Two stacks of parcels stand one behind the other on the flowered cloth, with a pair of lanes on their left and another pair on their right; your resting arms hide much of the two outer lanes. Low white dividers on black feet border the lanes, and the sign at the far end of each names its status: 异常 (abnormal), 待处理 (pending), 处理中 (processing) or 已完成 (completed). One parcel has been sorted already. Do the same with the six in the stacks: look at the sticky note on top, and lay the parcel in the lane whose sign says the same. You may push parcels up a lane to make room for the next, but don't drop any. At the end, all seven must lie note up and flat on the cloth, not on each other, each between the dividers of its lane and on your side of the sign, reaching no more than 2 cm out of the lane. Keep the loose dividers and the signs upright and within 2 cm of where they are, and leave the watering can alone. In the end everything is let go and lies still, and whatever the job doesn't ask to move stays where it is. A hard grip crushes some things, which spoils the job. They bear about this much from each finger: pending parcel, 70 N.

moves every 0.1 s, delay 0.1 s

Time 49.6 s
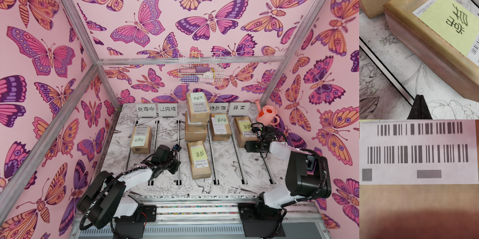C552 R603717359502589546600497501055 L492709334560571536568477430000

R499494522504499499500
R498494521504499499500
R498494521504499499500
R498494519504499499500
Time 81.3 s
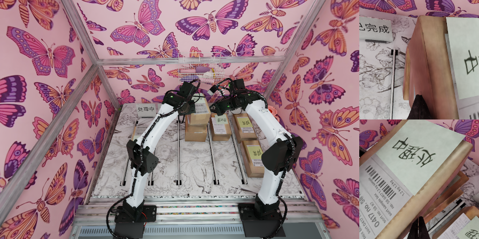C552 R534658386436567538561514578000 L503655387519580556598479497000

R474476473501489508500 L533478485503510489500
R475480476501490508500 L534483489503510489500
R475480477501490508500 L534484489503510489500
R475480477501490508500 L534483490503510489500
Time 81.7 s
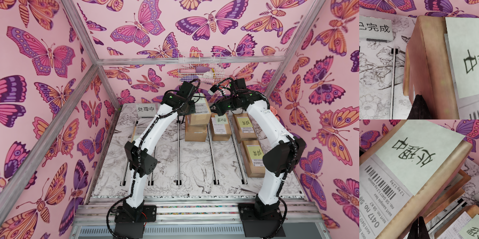C552 R534656383436567538561514578000 L503652384520580557598478497000

R476478478501490508500 L534482490503510489500
R476478478502490508500 L534482490504510489500
R476478478502490509500 L534482491504509489500
R469474473503490508500 L526477486505510488500
R463469468504491507500 L517471482506510488500
R454460461507492508500 L509465476506511487500
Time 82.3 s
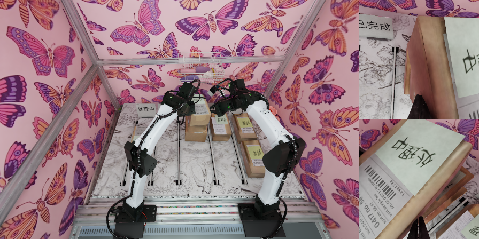C552 R533657382436568536561515578000 L502653382519581556598479497000

R450451458509492509500 L505459474507512486500
R457453464509493510500 L512463479508512486500
R457455465509494511500 L512469479507513486500
R456460464508495511500 L510475478505514487500
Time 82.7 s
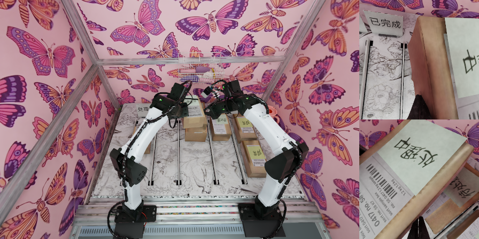C552 R524651374436566538559512580000 L493647375519580557598479497000

R453462461507495510500 L506479475504514488500
R450462459507495511500 L502479472504514488500
R450463457507495512500 L501482470505514488500
R450465457507496513500 L500485470504515488500
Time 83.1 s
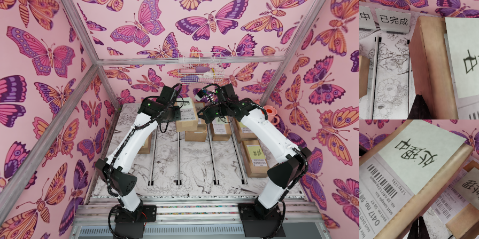C552 R515648366436566540561511579000 L484645367519580557598479496000

R460466468507496512500 L511486481504514488500
R461467470507497513500 L511488483505514488500
R460471468506497513500 L509493480504514488500
R453474461505497513500 L501497473503515489500
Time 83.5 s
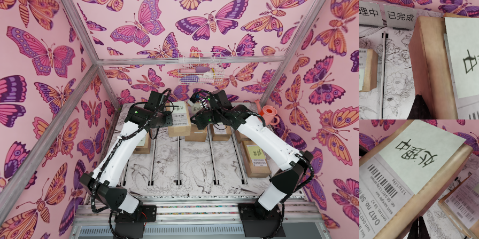C552 R506648357437565542562511577000 L476645359521580557598479494000

R460469469506496514500 L508491480504514489500
R461468470507497514500 L509491481505514489500
R461471468506497515500 L508497480504515489500
R455476463505498514500 L501502474503515489500
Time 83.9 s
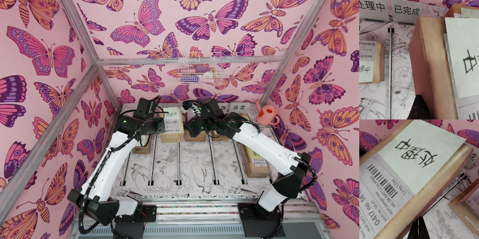C552 R498650349438566543564511576000 L468646352521580556598479492000

R461472471505497515500 L508497481503514489500
R461473474505497515500 L508496482504514489500
R459479474504498515500 L506501481503514490500
R452486469503498514500 L501507475502515490500
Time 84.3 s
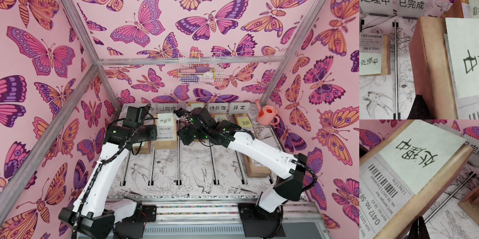C552 R491652342439565544565511575000 L460649345523580556597478490000

R459482476504497514500 L507501481502514490500
R457485478503498514500 L506503480502514491500
R456489477502498514500 L505508478500514490500
R454491475502498513500 L503511476500514490500
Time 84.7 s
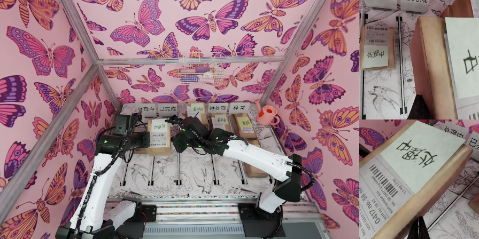C552 R485655336439565546566511574000 L454652339524579556597478489000

R451492473502498514500 L501512474500514490500
R450492473502499515500 L501513474501515489500
R448493472502499516500 L499516472501515489500
R446494472502499516500 L498519473501515489500
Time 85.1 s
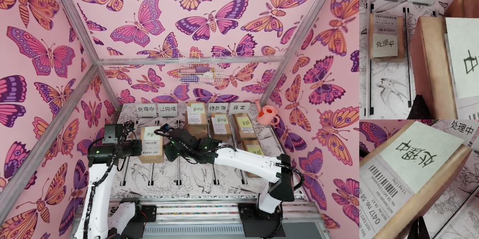C552 R475662328440565546568511573000 L444659332525580554597478489000

R445493474502499517500 L499520474501515488500
R445491475502499517500 L499521476502514488500
R455482481502498517500 L510512482503514488500
R456481483502498518500 L511513485504514488500
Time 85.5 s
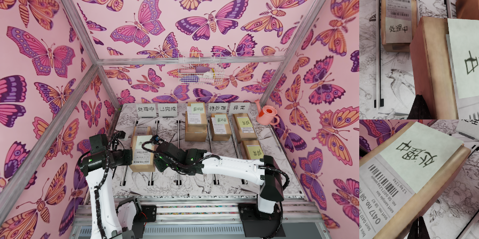C552 R466670322441565547569511572000 L435667326525581553597477490000

R455480485502498519500 L510516486505513487500
R451483485502498519500 L507521485504511485500
R450490485502498518500 L507526487503510486500
R452493487502498518500 L509528490504511487500
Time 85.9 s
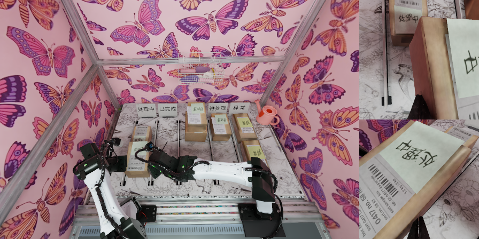C552 R459678318441565547569511572000 L428674322525581552597477489000

R454492488502498518500 L510527492505510487500
R457492490502498518500 L513524494505509486500
R461488492502498518500 L517519496506508486500
R465484493502498518500 L520515498506507486500
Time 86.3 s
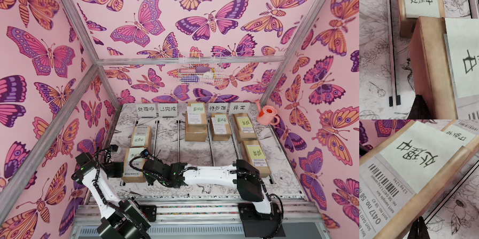C552 R451690315441566547569511571000 L421687319526582551597478487000

R468481494502498518500 L523511498505506485500
R470477494502498518500 L525507497504506484500
R472476494502498518500 L526506497503505484500
R473475493502498517500 L528505496503505484500
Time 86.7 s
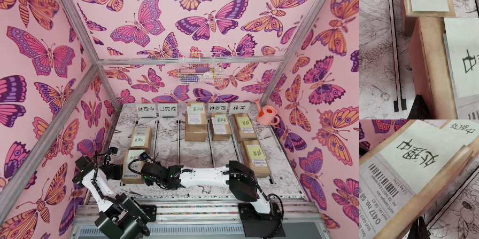C552 R449696315441566547569511571000 L418692320526581552597479485000

R474476493502498517500 L529505495502504484500
R474476493502498517500 L528505495502504483500
R474476493502498517500 L529505495502504483500
R474476494502498516500 L529506495501503483500
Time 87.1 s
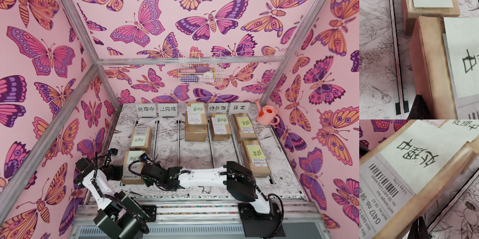C552 R448698315441565547569511571000 L417695320526581553597480483000

R475474494502498516500 L530504495501503483500
R476471494501497516500 L530501494501503483500
R476469493501497516500 L530499494501503483500
R476468493501497516500 L531498494501503483500
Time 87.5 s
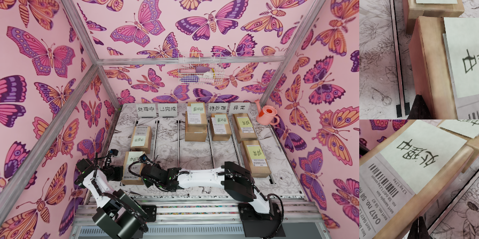C552 R448700315441565548570511571000 L417697320526581553597480483000

R477468493501497516500 L531498494501503483500
R477468493501497516500 L531498494501503483500
R477468493501497516500 L531497494500503483500
R477468493501497516500 L531497494500503483500
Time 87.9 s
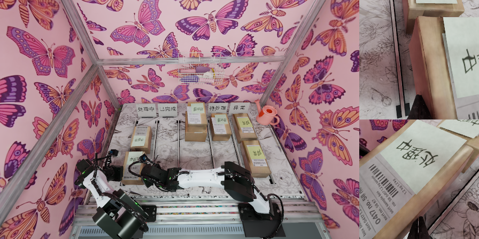C552 R448700315441565548570511571000 L417697320526580554597480483000

R477468494502497516500 L531497494500503483500
R476473499502498516500 L531503498500503482500
R475477505502498516500 L531509502499503481500
R475477505502498516500 L531508502499503481500
R475477506502498517500 L531508503500503481500
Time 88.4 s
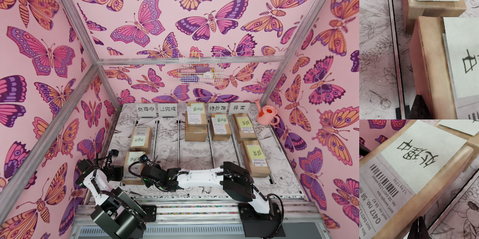C552 R448702315442566548570511570000 L417699321527580553596479482000

R475476505502498517500 L530507501500502481500
R475476505502498517500 L531507500500502481500
R475476503502497517500 L531506498499502482500
R476475502502497517500 L531504497500502483500
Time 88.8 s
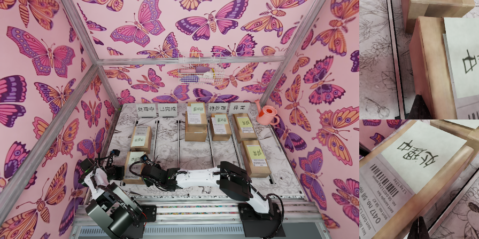C552 R447706317443566549571511569000 L417703323529580553596478482000

R477475501502497516500 L532504495499502482500
R477476500502497516500 L532505494499502482500
R477477499502496516500 L532504493499502482500
R477475499502496516500 L532502493499502483500
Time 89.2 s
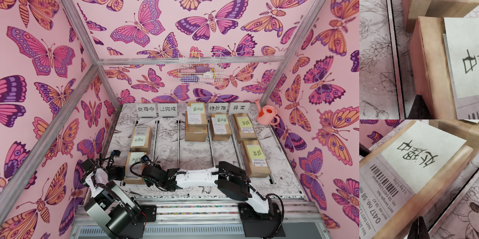C552 R447708317443566549571511569000 L417706323529580553596478482000

R476472499502496516500 L532499494499502483500
R476470500502497515500 L531498494499502482500
R477469499502497515500 L532497494499503482500
R477469499501496515500 L532497493499503482500
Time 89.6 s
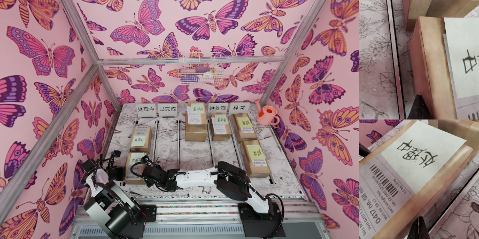C552 R447709318442565549571511569000 L417706323528580553596478482000

R477469499502496515500 L532496493499502483500
R477469499502496515500 L532496493499502483500
R477469499502496515500 L532496493499502483500
R477469499502496515500 L532496493499503483500
R483471500502497513500 L522495496500502486500
R490472502502498511500 L513493498500502490500
R499476503502499507500 L502493500501501494500
R508479505502501504500 L491492503502500499500
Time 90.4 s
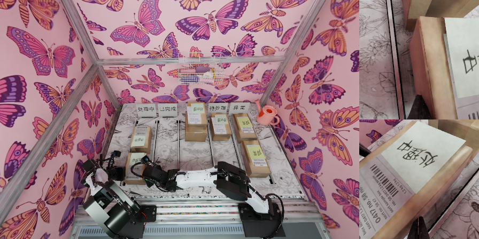C552 R448710317442565549571511569000 L417707323529580552596477482000

R515476508502501502500 L489489505
R519470511502501502500 L489487508502500501500
R527464518502501502500 L491480514
R535462523501501502500 L493476518
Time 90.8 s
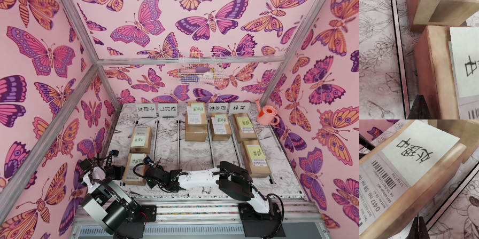C552 R451709316441566547570512570000 L414705324529580553596478482000

R532468523 L495479516
R533469525 L498480516499500497500
R534471523 L501480515498500496500
R540472523501499499500 L502477518498501497500
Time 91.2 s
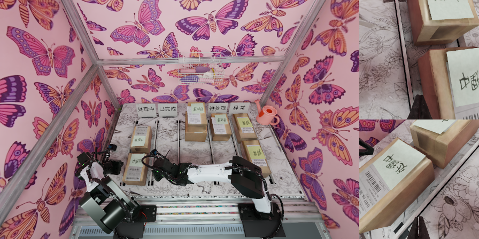C552 R458702322441565548571514569000 L412700329528579554596480480000

R531473519 L501481514
R532472521 L503483513498500498500
R535475520 L505484514498500497500
R542477520501499497500 L506481518498501497500
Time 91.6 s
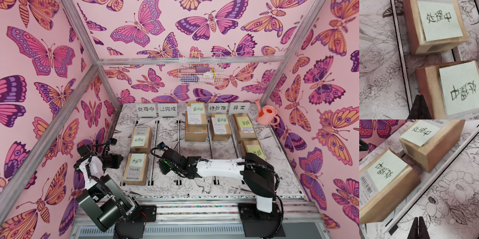C552 R467696328440564548571515569000 L413694334530579553595479477000

R534479516501499497500 L503484515
R535476518 L505485515499500498500
R537477517500499497500 L509485515499500498500
R543477518500499496500 L512482519499501498500
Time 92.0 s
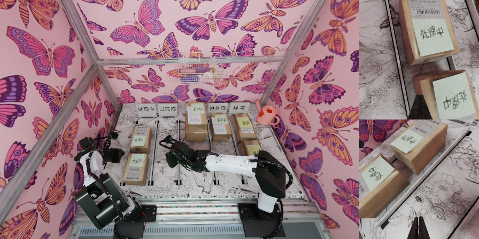C552 R476690334441565548571514569000 L414689340532579553594478475000

R536480514500499497500 L507485515
R537480515 L508486516499500499500
R538481514500499497500 L511487516499501499500
R542480515499498496500 L516485521499502499500
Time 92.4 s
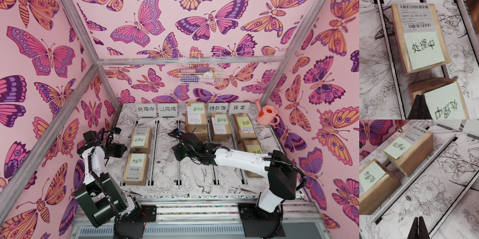C552 R486684340441565547571515569000 L419685345535578552593477471000

R536482512500499497500 L510487517
R536480513 L511488517500501499500
R536478513 L514488518500501499500
R539474516 L519486522500503499500
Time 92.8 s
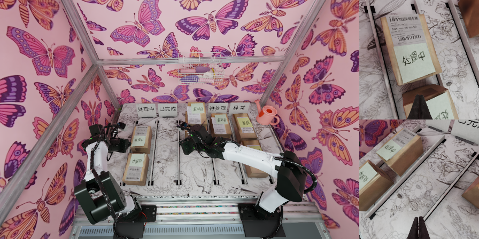C552 R495679345442566547572514568000 L424682351538578550592476468000

R533475514 L513487518
R532472514 L514488520501501500500
R534473513501498499500 L518488521501501500500
R540472516 L525487526502503500500
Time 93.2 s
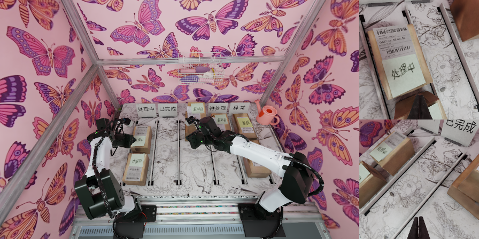C552 R504675351443568547572514568000 L431680356541578548590475463000

R534474513 L517487523
R534477513500498499500 L517488524503501500500
R534480512499497498500 L521488527503501500500
R539481517499496498500 L530487531503503500500
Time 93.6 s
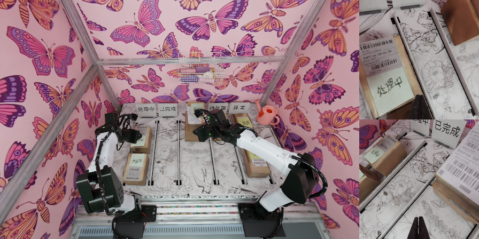C552 R514670357443568546573515567000 L439678361544577546587475459000

R532486513499497498500 L522488526503502500500
R529493512498497498500 L521488526504502500500
R528499511497496498500 L523489527504502500500
R530500515497497498500 L527489529504503500500
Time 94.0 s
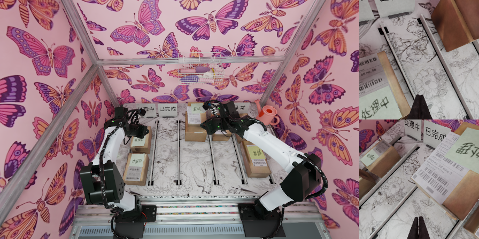C552 R523666364444568547573514567000 L448676366547577544585474454000

R534500519497498498500 L533489530504504500500
R531499519497497498500 L532489530504503500500
R530500518498496498500 L534489532505503500500
R523501511498497499500 L524490526504502500500
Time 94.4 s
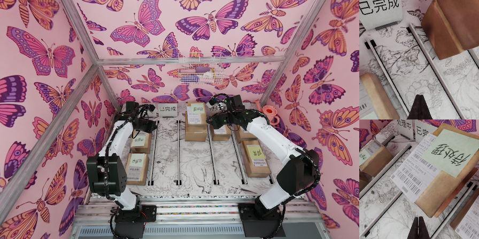C552 R532666372444569545573515567000 L460674374551576541581475447000

R522505510498497499500 L524491525504502499500
R521506512498497499500 L527491526504503499500
R523507518498497499500 L534491529505504499500
R521506514498498499500 L529493524504504499500
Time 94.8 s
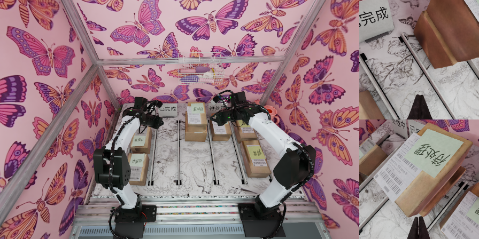C552 R539668378444570544572515567000 L469673380553575539578475442000

R519510513498498499500 L528494523504504499500
R515513511498497500500 L526495523505504499500
R513514513498497500500 L527495524505504499500
R512513512 L527497520504505499500
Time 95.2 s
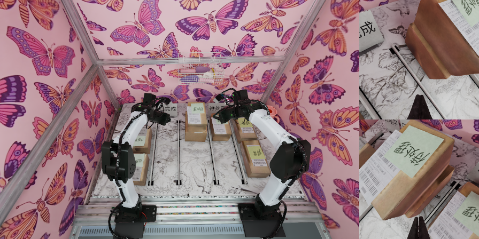C552 R543671383444571543572516567000 L478673385556574537574475438000

R511507509 L519496518504503499500
R506505506 L514497515504503499500
R503504505500499501500 L512499512503503499500
R501505505 L513499511504503499500
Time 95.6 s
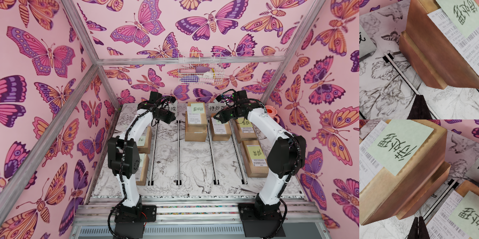C552 R545676387444572541572517568000 L485674389558573535571476434000

R501507504 L513500510504503499500
R502506504 L512499510504504498500
R503507503 L511499511504504498500
R502509502498500500500 L511499511504504498500
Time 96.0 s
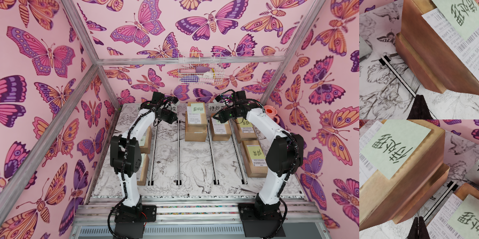C552 R545678388444572542572516568000 L488676390559574534569476432000

R502510501 L512497510505504498500
R503508499 L510495508505503498500
R503505499 L508493509505503498500
R503502498 L506493509504502498500
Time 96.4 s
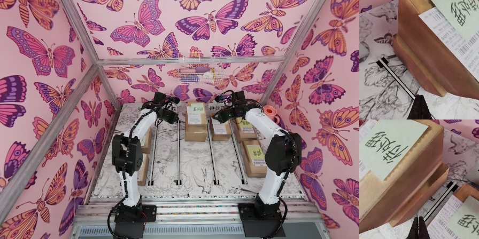C552 R545680389444572541572517568000 L490677390559573533568476431000

R503502498 L505494508504502498500
R503502498 L505494507504502498500
R503502498 L504495507503502498500
R503502498 L504495506503501498500
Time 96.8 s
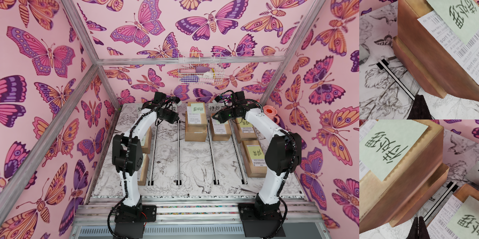C552 R545680389444572541572517568000 L491677391560573533567477430000

R503502498 L503497505
R502502498 L501498502
R501502497
R501501498
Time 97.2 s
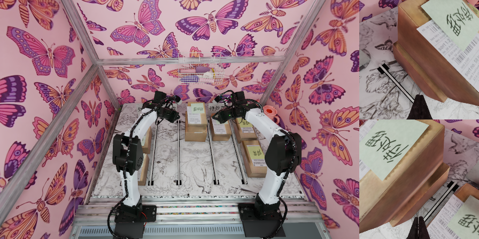C552 R545680389444572541571517568000 L491676392562571534566477429000

hold
hold
hold
hold
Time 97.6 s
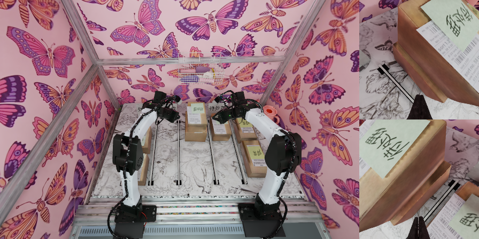C552 R545681389444573540571518568000 L491675392562571535566477428000

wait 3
R499500501 L500502500498498501500
R498500501 L501503501497496501500
R496500501499500499500 L504506503495490502500
R493500501498500498500 L506509506492485504500
R491500502497501498500 L507511509490480505500
